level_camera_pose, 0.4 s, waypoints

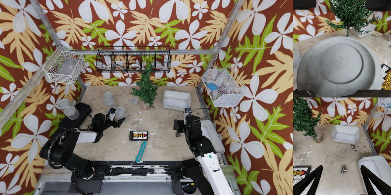R 222 678 369, 1 56 83, 100 -1 -1, 91. L -200 800 473, 60 33 73, 77 0 -63, 74. Camera 906, 0 78 63, 100 0 0
R555670342501556583600499499091 L450700368560533573577500437074

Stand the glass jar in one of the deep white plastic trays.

R552670340484554582598500519091 L451696367561534572576499435060
